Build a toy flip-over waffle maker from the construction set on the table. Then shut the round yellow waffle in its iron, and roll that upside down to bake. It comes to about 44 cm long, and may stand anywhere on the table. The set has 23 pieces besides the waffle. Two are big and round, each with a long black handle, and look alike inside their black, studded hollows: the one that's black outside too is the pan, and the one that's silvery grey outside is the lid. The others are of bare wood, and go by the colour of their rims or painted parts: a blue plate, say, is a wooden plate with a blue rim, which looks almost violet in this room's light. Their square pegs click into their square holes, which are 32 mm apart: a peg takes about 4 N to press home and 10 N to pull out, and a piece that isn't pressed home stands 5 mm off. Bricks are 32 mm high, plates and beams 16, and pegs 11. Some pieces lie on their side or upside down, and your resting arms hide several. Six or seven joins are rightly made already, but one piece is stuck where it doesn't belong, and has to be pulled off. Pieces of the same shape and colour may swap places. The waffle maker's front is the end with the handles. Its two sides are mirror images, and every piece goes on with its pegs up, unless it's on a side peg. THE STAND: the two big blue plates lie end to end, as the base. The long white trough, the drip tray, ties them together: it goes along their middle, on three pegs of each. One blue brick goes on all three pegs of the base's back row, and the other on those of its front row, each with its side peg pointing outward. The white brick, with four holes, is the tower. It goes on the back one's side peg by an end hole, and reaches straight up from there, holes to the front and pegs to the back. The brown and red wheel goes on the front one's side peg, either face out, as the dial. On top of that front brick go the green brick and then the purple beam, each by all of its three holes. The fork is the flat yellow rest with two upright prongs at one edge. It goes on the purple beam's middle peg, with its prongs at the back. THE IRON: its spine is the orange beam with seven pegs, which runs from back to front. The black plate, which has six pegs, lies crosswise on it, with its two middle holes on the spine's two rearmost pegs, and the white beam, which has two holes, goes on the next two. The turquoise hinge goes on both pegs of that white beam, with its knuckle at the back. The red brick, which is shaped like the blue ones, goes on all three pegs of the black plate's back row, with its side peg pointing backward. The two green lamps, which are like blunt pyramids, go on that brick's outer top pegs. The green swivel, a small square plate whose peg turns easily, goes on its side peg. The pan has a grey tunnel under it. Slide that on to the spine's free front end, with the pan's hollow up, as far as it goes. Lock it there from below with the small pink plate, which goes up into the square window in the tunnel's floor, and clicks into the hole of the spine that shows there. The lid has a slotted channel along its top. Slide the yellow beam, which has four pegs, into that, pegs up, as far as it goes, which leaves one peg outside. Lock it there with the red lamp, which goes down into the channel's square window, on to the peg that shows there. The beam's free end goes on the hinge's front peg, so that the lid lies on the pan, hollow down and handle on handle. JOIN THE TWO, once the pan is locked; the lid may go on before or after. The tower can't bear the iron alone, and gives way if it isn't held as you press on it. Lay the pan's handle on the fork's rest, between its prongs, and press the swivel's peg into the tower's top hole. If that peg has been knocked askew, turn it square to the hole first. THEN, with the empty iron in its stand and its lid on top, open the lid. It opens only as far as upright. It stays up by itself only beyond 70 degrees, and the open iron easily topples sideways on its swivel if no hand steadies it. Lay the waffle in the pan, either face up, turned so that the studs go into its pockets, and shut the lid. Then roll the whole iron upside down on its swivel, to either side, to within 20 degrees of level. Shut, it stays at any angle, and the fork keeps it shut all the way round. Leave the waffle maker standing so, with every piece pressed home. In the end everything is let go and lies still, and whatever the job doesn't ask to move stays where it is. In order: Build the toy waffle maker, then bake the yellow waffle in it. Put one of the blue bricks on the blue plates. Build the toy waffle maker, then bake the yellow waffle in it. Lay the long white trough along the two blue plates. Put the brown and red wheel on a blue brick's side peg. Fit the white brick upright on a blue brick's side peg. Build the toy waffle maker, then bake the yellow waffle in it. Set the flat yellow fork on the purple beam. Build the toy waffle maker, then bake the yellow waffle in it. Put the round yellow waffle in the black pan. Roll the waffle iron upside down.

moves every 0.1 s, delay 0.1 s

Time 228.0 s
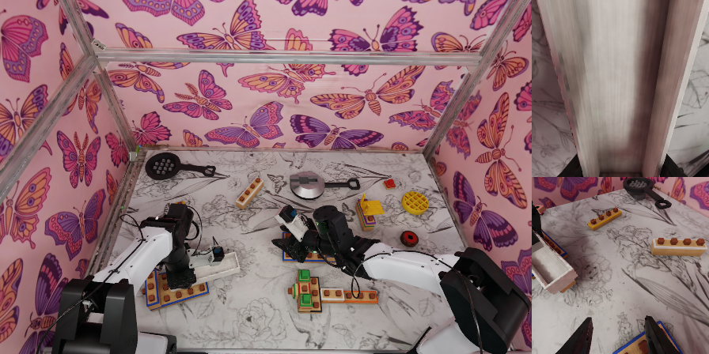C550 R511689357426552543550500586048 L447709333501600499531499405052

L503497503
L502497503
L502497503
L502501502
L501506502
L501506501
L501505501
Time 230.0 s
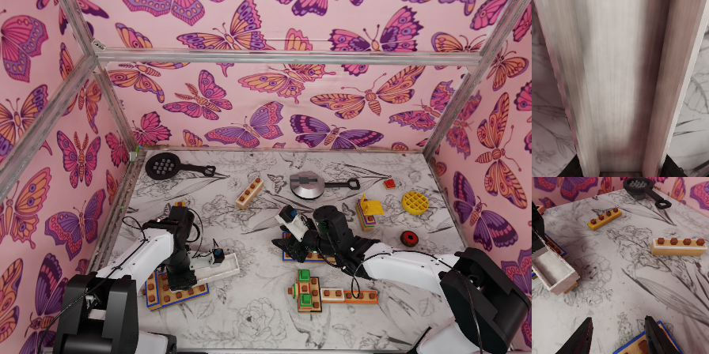C550 R511689357426552543550500586048 L447712333500600499531499405052

L497521472487500502490
L497519474488500502490
L497518474488500502490
L497518474488500502490
L497518474488500502490
L499511485493500501490
L500503495498500500490
L501498501500500499490
L502495504501500499490
L502496504
L502496504
L502497502
L502499501500500499490
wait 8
L501499501500500499518
L501499501500500499518
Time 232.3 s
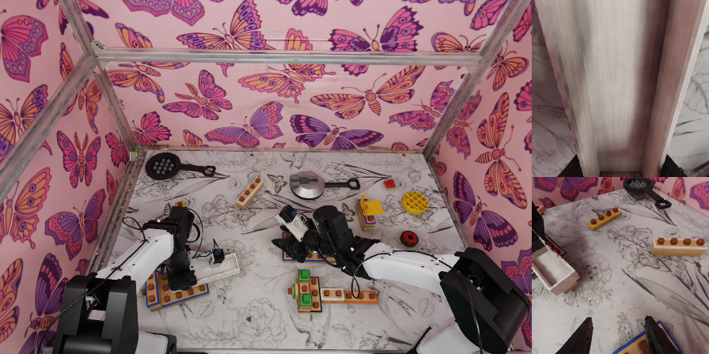C550 R511689357426552543550500586048 L447712333500600499531500405053

L501499501500500499515
L499498501
L499497501
L498497501
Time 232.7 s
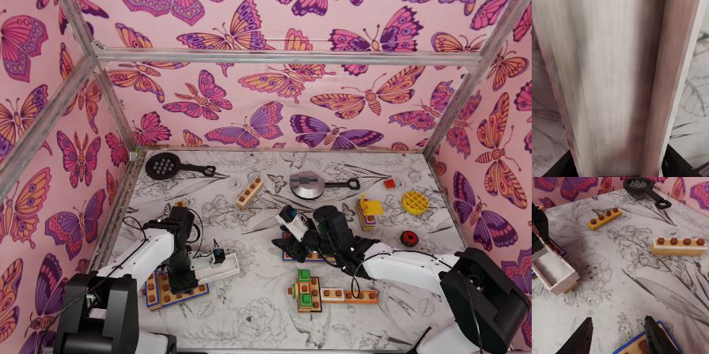C550 R511689357426552543550500586048 L448712333502600498531498405069

R506500502498503497500 L498490502
R511500505495505494500 L497483502
R520498508490509490500 L497475503
R527492511488512488500 L497469503
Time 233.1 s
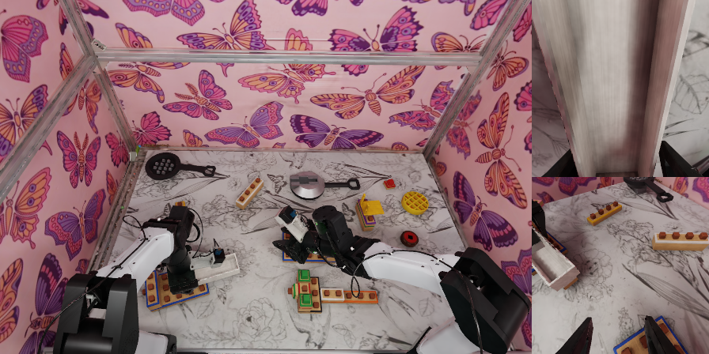C550 R512690356428556541551502586048 L448711332502600497531497405069

R536489508486514486500 L501465503
R542492502484515485500 L505462503503500500500
R546495494482515483500 L524466508505500494509
R549496489481515482500 L541470511507501488509
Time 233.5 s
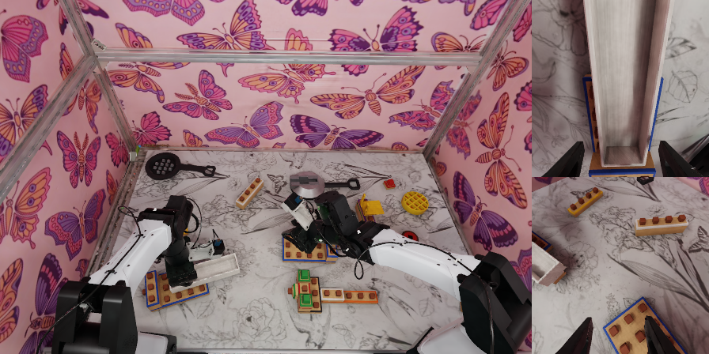C550 R520686360440568542561505579048 L449702335503600499532498405071

R553494484481515481500 L547480511507501486505
R555490480481515481500 L544487511507499487500
R558488474481515481500 L529497510506498491500
R560485469481515481500 L518504511506497494500
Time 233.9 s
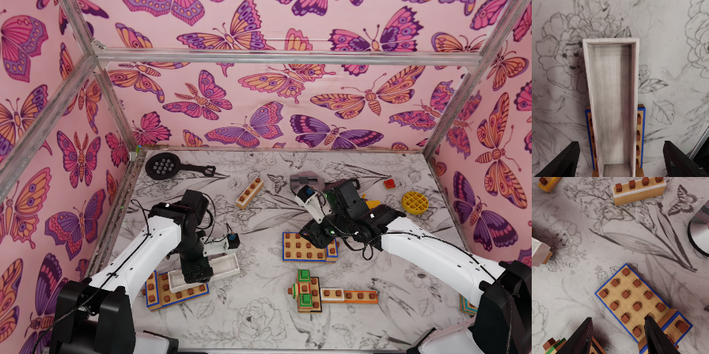C550 R533682358457582537572506569048 L462698336515599502529497404077

R562484463481514481500 L508504509505497497500
R563482458480514481500 L503504506503499499500
R558482458482512482500 L502501505503500500500
R553483458483511483500 L501500504
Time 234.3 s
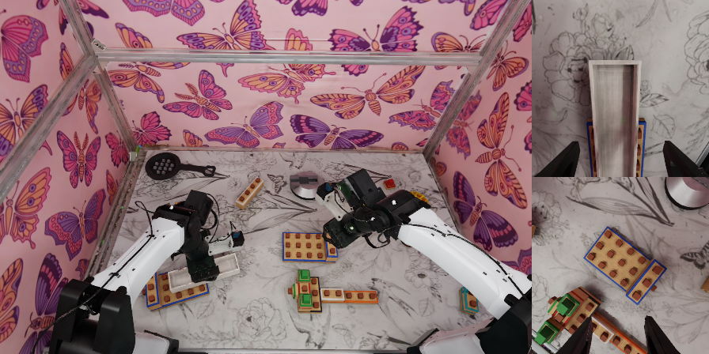C550 R548675350474592528581505559048 L465699338518598504531498405077

R544488463486509486500 L501500504
R536491469489507488500 L500500503
R526494478492505491500 L500500503
R518495485495504494500 L500500503
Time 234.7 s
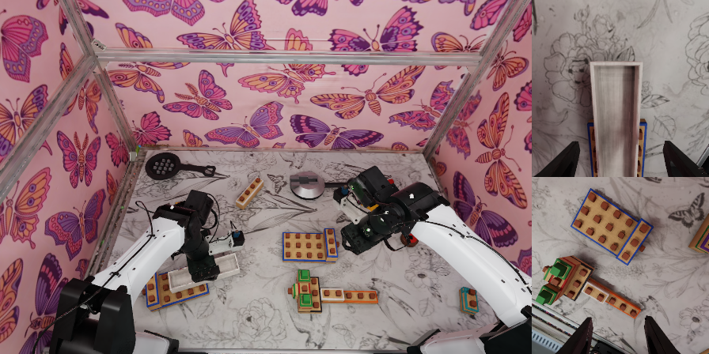C550 R558671342486597518585502553048 L465699338518598505531499405077

R513496491497503496500 L500500503
R510497493498502497500 L500500503
R509496495499502498500
R508496496499502498500
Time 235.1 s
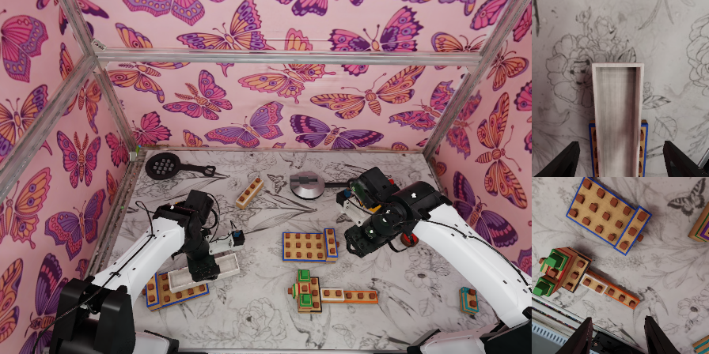C550 R559671340489598516586502552048 L465699339519598505531499405077

R508496496
R507496496
R507496496
R507496496
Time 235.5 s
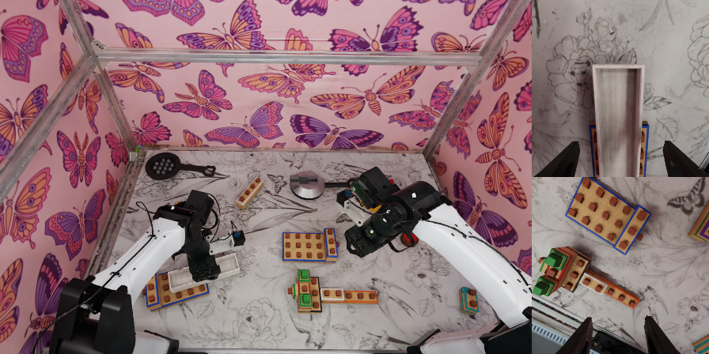C550 R560671340489598515586502552048 L466699339519598506531500405077

R507496496
R507496496
R507496496
R507496496
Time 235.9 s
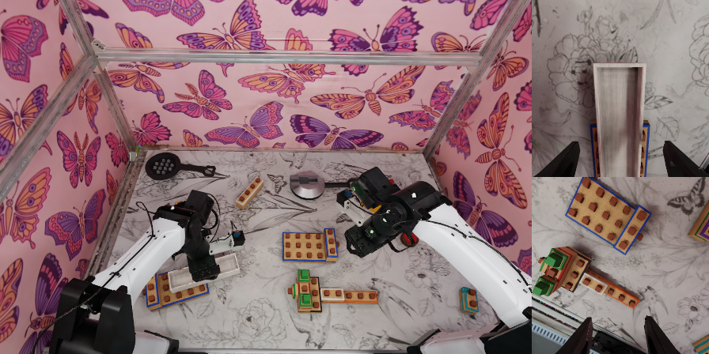C550 R560671340489598515586502552048 L465699339518598506531500405077

R506496497
R505497498
R503498499
R502499499
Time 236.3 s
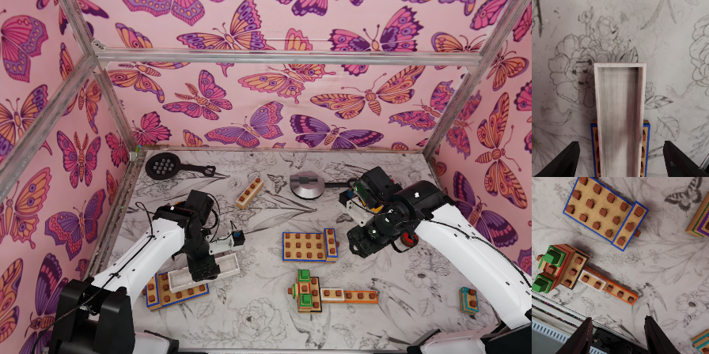C550 R561670339490598515586501551048 L465699339518598507531501405077

hold
hold
L502511501
L503522502501501500500
L504528503
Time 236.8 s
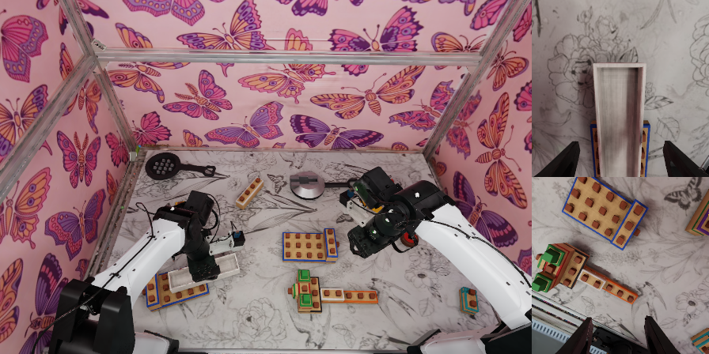C550 R561670339490598515586501550048 L465700339518598506530501405077

L505527506
L505522510
L505519510
L504514508
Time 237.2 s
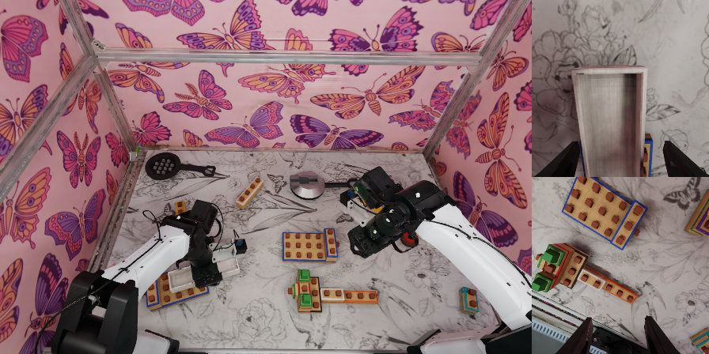C550 R561670339491598515586501550048 L466708338518598506529501404077

L503512506
L502508505
L501506504
L500505503
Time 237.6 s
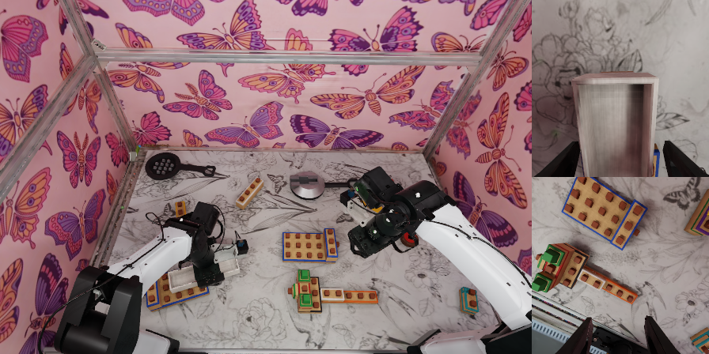C550 R561670339491598515586501550048 L467710339518598508529502404077

L500505501
L500505501
L500505500
L500504501
L500505500
L500505500
L500504501
L500504501
L500504501
L500505501
L500504501
L500503501
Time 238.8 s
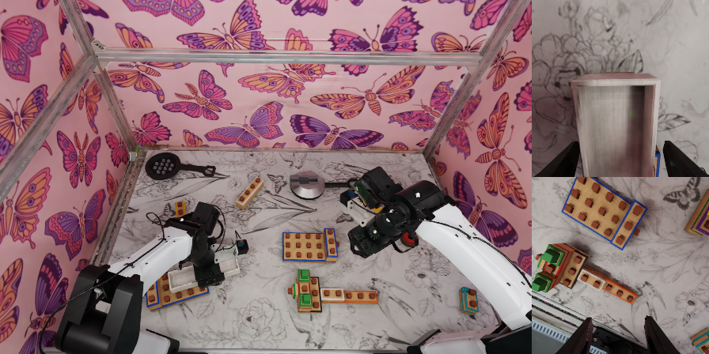C550 R561670339491598515586501550048 L467711339518598508529502404077

L500502501
L500502501
L500502501
L500502501
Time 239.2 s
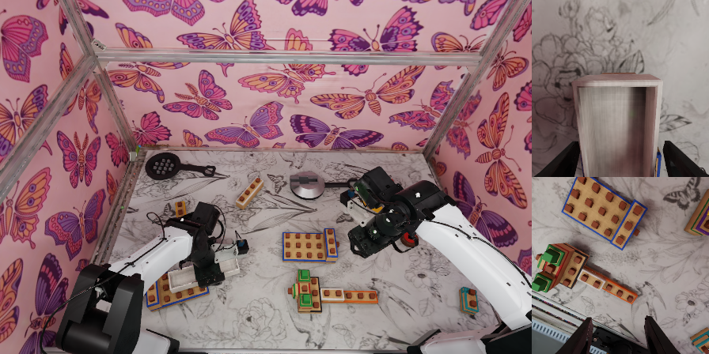C550 R561670339491598515586501550048 L467711340518598508529502404077

L500502501
L500502501
hold
hold
L500500501500500500460
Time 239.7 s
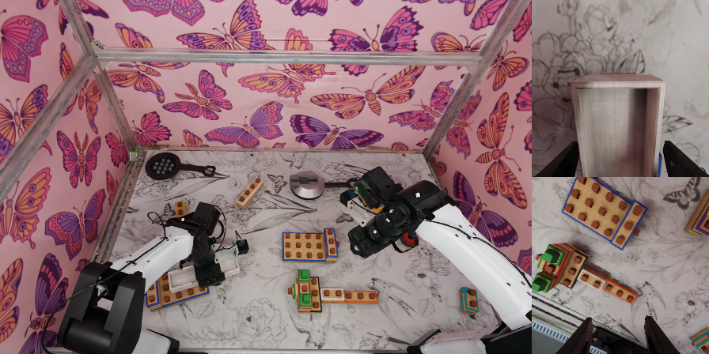C550 R561670339491598515586501550048 L467712340518598507530501405077

L500499501500500500460
L500499501500500500477
L500499500500500500485
L500499500500500500485
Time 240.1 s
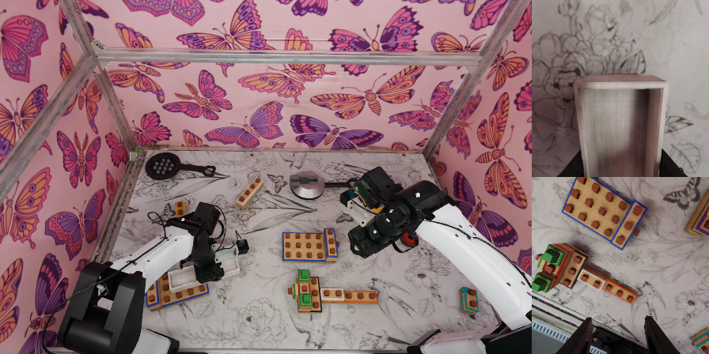C550 R561670339491598515586501550048 L467712340518598507530502405052

L500499500500500500485
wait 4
R513500503500506500500 L500490500
R526500505500511500500 L500481500
R546500505500519500500 L509468509500502500490
R558501501500524499500 L519456519501504500490
R564505493498527499500 L536458531501507500490
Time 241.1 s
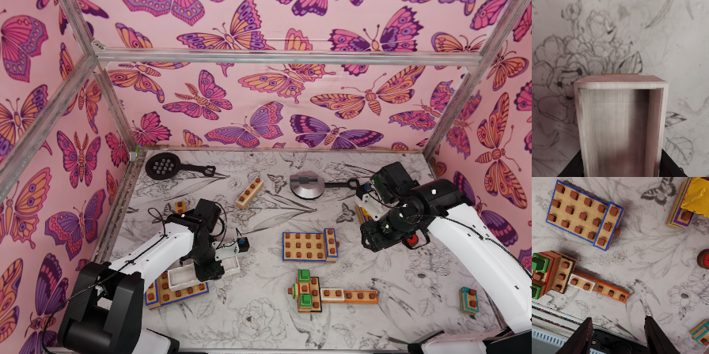C550 R571668342492598519593501536048 L469707341518598506529501404052

R565507488497528499500 L546468534499509500490
R556509484496525499500 L554481531497510501490
R546509482496522500500 L558486528497510501490
R531509483496515500500 L562490524498510501490
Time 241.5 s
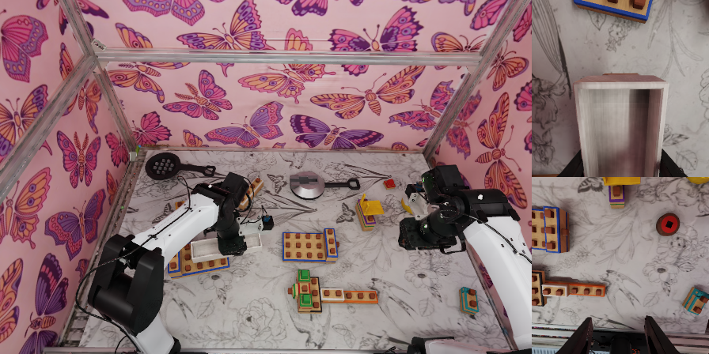C550 R593667339499598521600500504048 L486698354519598506518502402052

R522509485496511500500 L564493521499510500490
R510509490496505500500 L565499514499509500490
R504509493496502501500 L566503509499509500490
R500508495497500501500 L556509503498508500490
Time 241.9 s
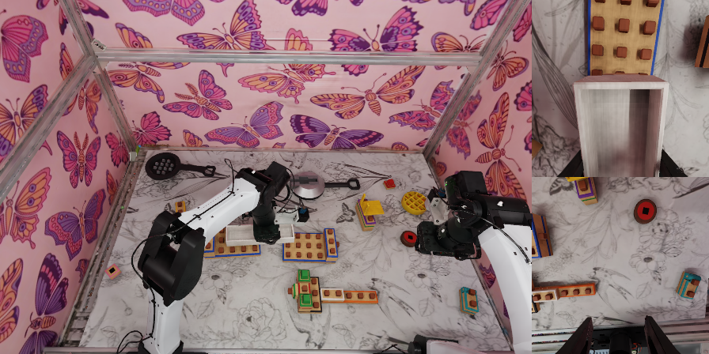C550 R600668336502598521600500491048 L509698361520598503505502400052

R499508495497499501500 L546512500499506500490
R498508496497499501500 L523515499498503501490
R498508496497499501500 L508515499
R498508496497499501500 L500508503
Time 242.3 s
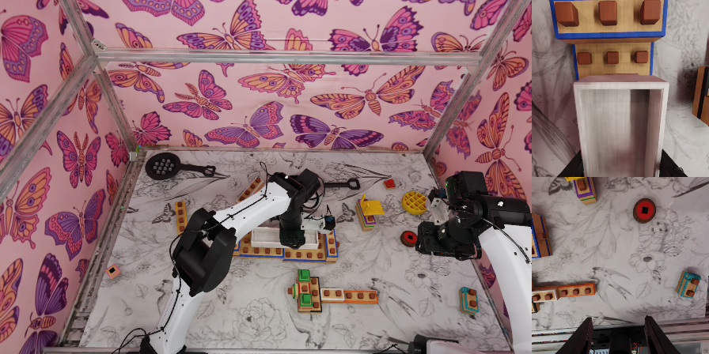C550 R600668336502598521600500491048 L524704360519598499496500400052

R498508496497499501500 L499502504
R498508496497499501500 L498501504
R498508496497499501500 L497501502
R498506497 L497501502
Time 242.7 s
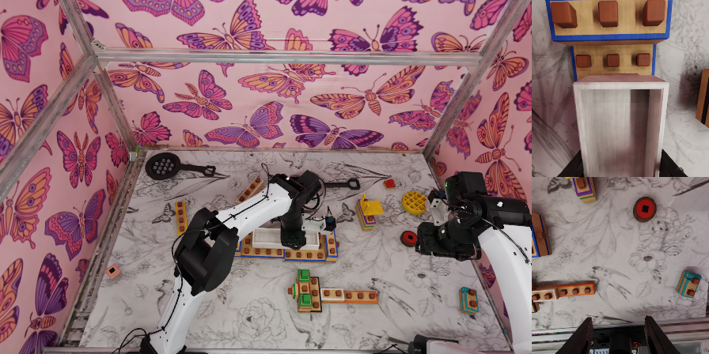C550 R600668336502598520600500491048 L525705361520598500496501400052

R499503499 L497501502
L496501502
L497501502
L497501502
L497501502
L497501502
L497501502
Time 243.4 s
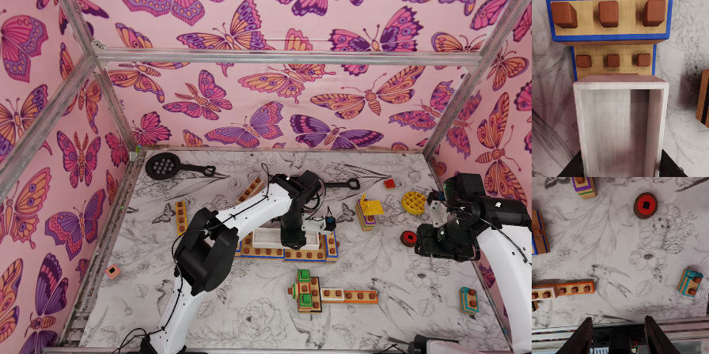C550 R600669335502598519600500491048 L525705361520598500496501400052

L497501502
L497501502
L498501501
hold
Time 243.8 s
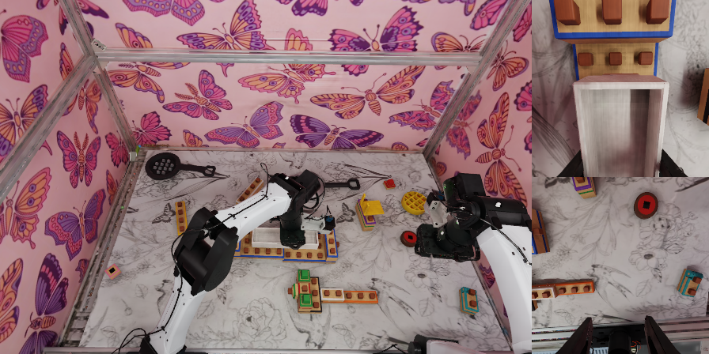C550 R600669335502598518600500491048 L524705361520598500497501400052

hold
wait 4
L499504500
L497510503501500501490
L496513504
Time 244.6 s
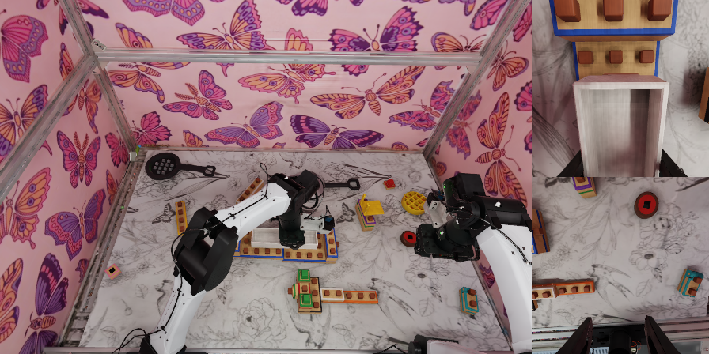C550 R600670335501598518600500491048 L524705361519598500497500400052

L497509505
L498504506
L500499505
L500498504
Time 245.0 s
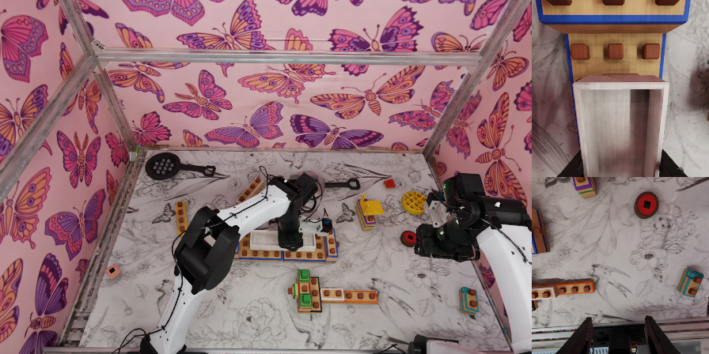C550 R600670335501598518600500491048 L523709361519598499497500400052

L499498503
L499498503
L499498503
L499498503
L499498503
L499498503
L499498503
L499498502
L500498502
L500498501
L501498501
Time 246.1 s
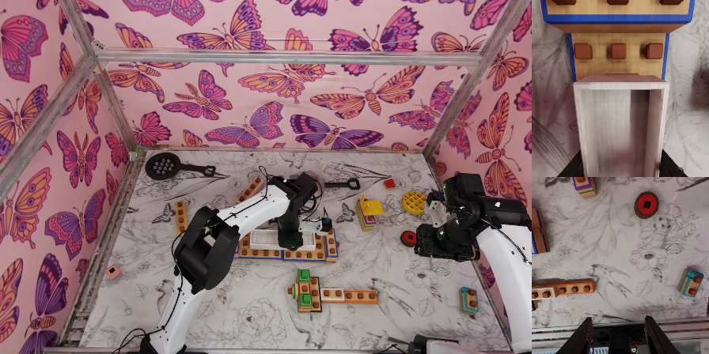C550 R600670335501598518600500491048 L523709362519598500497500400052

L501498501
L501498501
L501498501
L501498501
L501498501
L501498501
L501498501
L501498501
L501498501
hold
hold
L501498501
L502498501
L502498502
L502499501
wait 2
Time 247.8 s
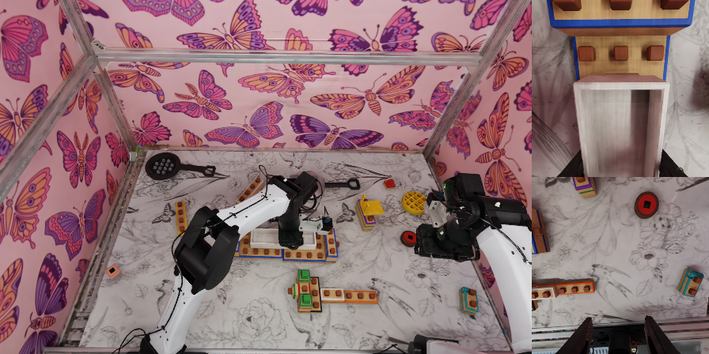C550 R600670335501598518600500491048 L524708362519598501497501400052

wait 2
L500502500
L500504500
L500505500
L500506500
L500507499
L500508499
L499509498
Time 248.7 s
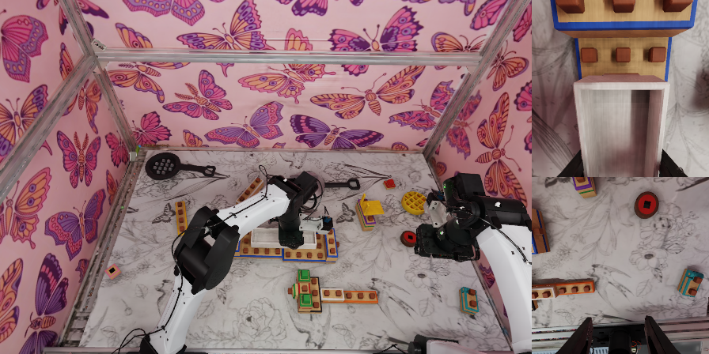C550 R600670335501598518600500491048 L524708363520598501497502400052

L499510498
L499509498
L498509497
L498509497
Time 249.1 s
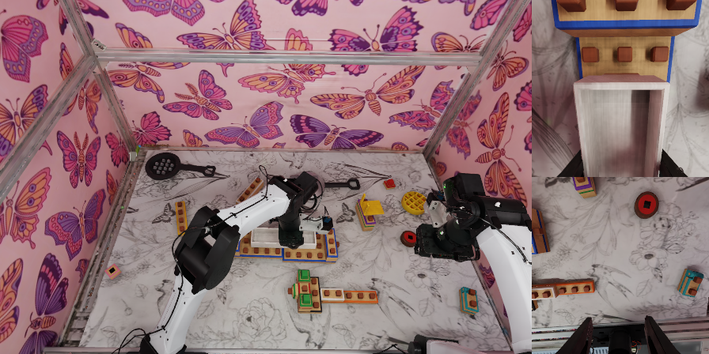C550 R600670335501598518600500491048 L524708363519598502497502400052

L498508496
L498508496
L498508496
L498508496
L498508496
L498508496
L498507496
L498507497
L498507496
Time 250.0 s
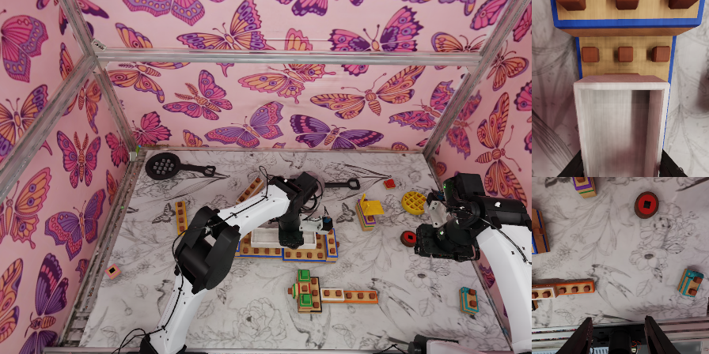C550 R600670335501598518600500491048 L524709363519598502497503400052

L499503496
L499499496
L499499495
L499499495
L499499494
L499499493
L498499493
L497499492
L497499492
L497499491
L496499491
L496499491
L496499491
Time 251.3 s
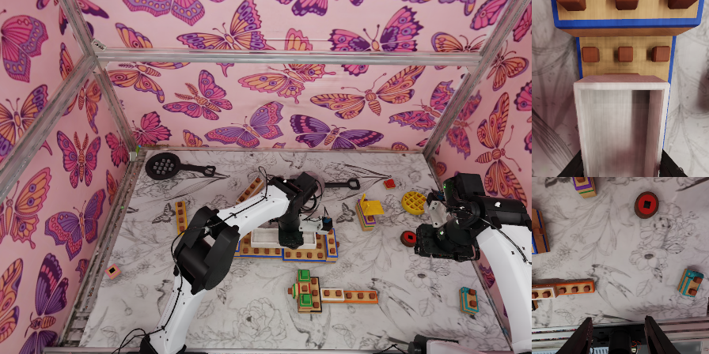C550 R600670335501598518600500491048 L524709363520598503497503400052

L496499491
L497503494498500502490
L498507497498500502490
L498507497
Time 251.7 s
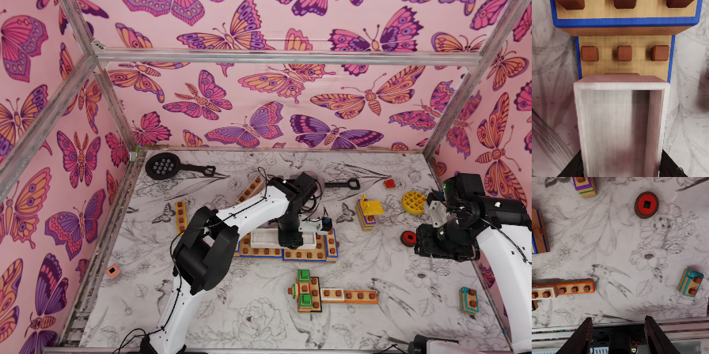C550 R600670335501598518600500491048 L524709363520598503497503400052

L498507497
L498507497
L498507497
L498507497
L498507497
L498507497
L498507497
L499502497
L500498497498500502490
L500498495498500502490
L500499494
L501498495
L501498494
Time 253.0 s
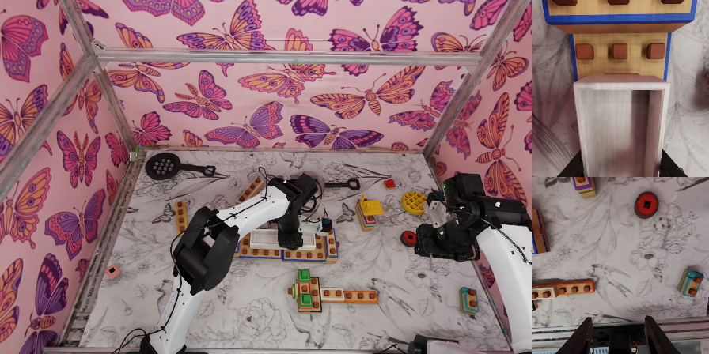C550 R600670335501598518600500491048 L523709362519598502497502400052

L501498492
L501498490
L501498489
L501498489
L500498491
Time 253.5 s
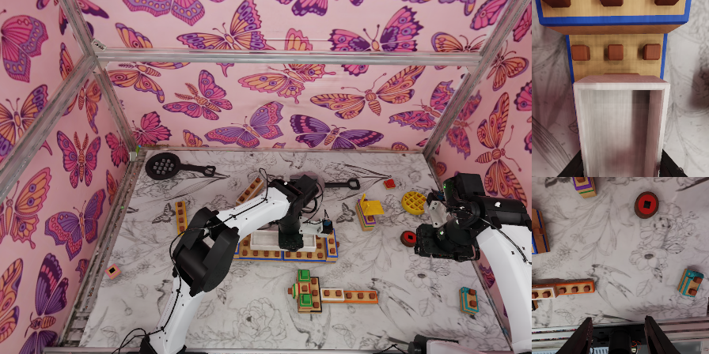C550 R600670335501598518600500491048 L523709361518598502497503400052

L500498492
L500498492
L500498492
L500502498
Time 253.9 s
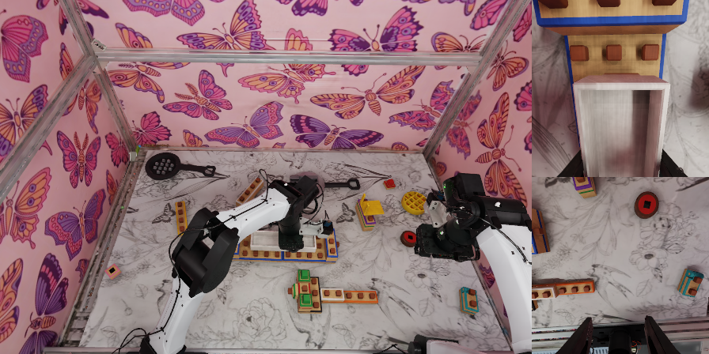C550 R600670335501598518600500491048 L523709361518598503497503400052

L500506503
L500506503
L500506503
L501506502
L501506502
L501506501
L501506502
L502506501
L502506501
L501503502
L500499504
L500496505499499501490
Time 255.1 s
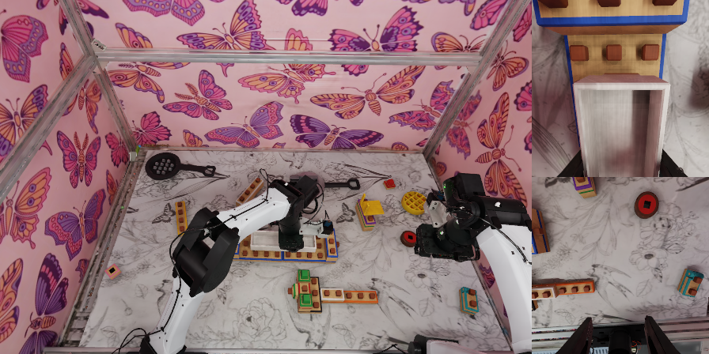C550 R600670335501598518600500491048 L523709361518598502497503400052

L499493506
L499493506
L499494506
L499494505
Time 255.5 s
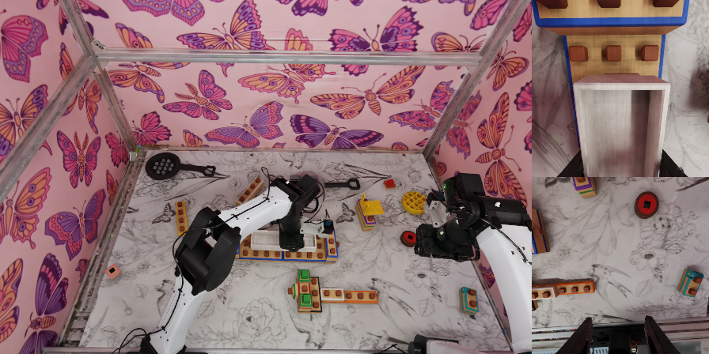C550 R600670335501598518600500491048 L524709361517599500497501400052

L499494506
L499494506
L499494506
L499494506
L499494506
L500494506
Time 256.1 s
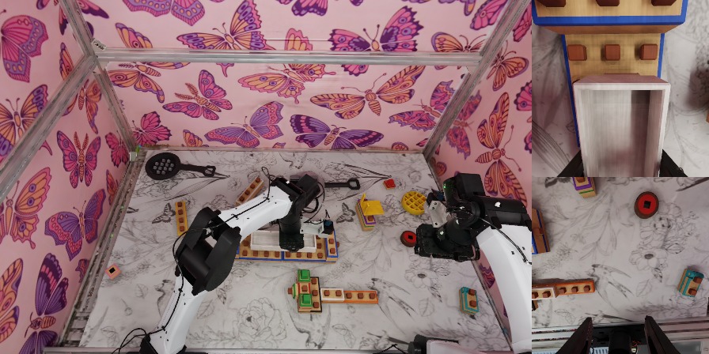C550 R600670335501598518600500491048 L523709361517599500497501400052

L500494507
L502495506
L503495506
L503495506502500498490
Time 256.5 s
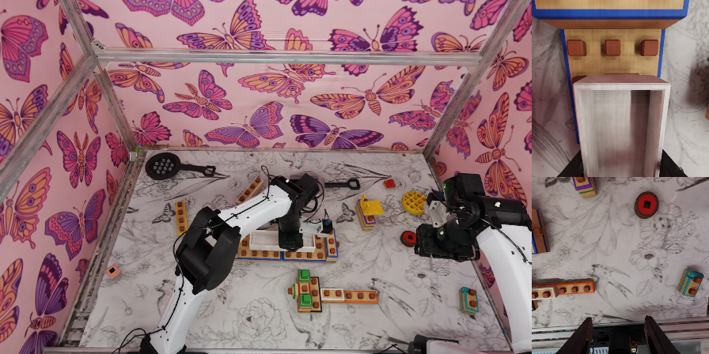C550 R600670335501598518600500491048 L523708361516599499497499400052

L503495506502500498490
L503495506502500498490
L503495506503500498490
L504495505503500498490
L504495505503500498490
L504495505503500498490
L504495505503500498490
L504495505503500498490
L504495505503500498490
L504495505502500498490
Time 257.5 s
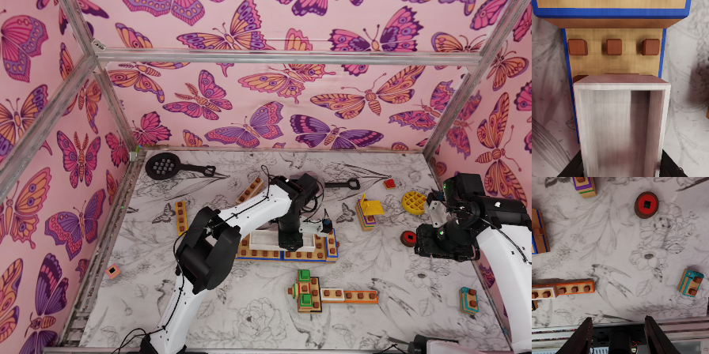C550 R600670335501598518600500491048 L523708361516599499498499400052

L503495504
L502496503
L501497502
L501498502
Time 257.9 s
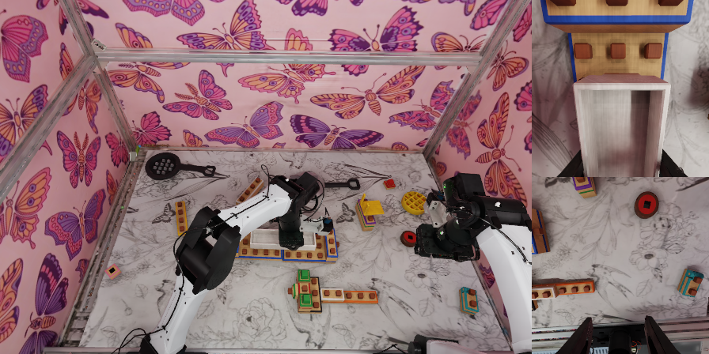C550 R600670335501598518600500491048 L523708362517599500498500400052

L501498502
L501498502
L501499502
L501500502
L501500502
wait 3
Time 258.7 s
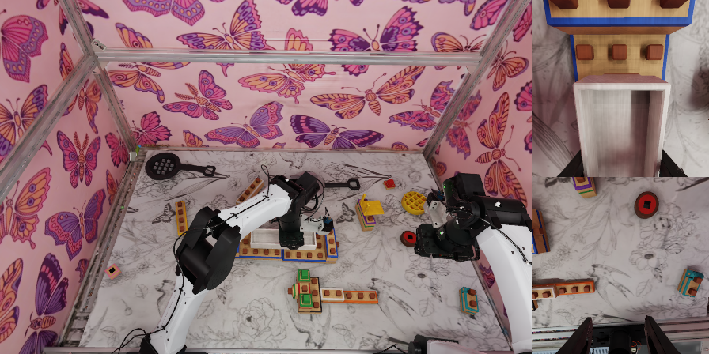C550 R600670335501598518600500491048 L523708362517599501498501400052

hold
L500501501
L500502500501500501490
L500503500
L499504499
L500505498
L499506498
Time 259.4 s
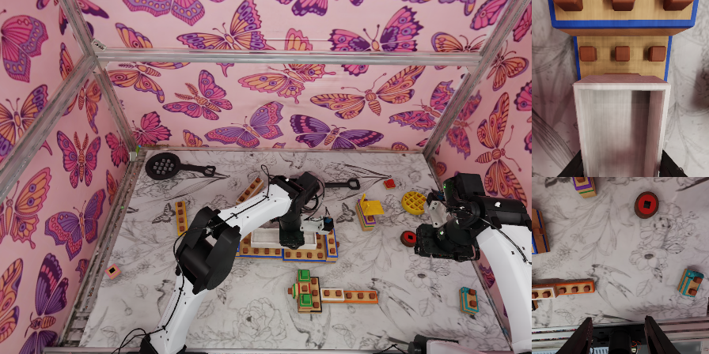C550 R600670335501598518600500491048 L524708363517598502498502400052

L499507497
L499508497
L499509496
L499510496
